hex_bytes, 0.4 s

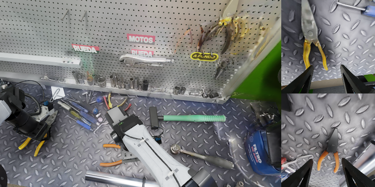R -41 668 168, -3 100 3, 15 4 -99, 72. L -412 665 224, 1 100 -4, 94 -2 -33, 67. Camera 724, 0 84 54, 100 0 0

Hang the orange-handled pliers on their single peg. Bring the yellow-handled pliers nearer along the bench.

8088129407EA80E8113BE9E069286280A817817462
